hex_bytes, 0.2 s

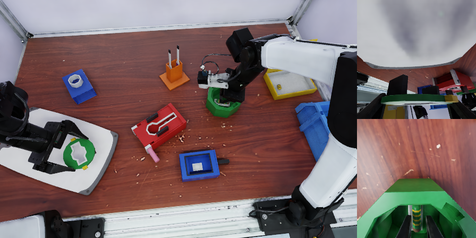R 152 586 371, -23 97 6, 18 -2 98, 18. L -268 529 162, 51 86 -3, 24 -11 96, 82. Camera 617, 0 90 44, 100 0 0

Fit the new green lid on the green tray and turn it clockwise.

8588176D674B8717D0CD27989438117497B7B2C3E9
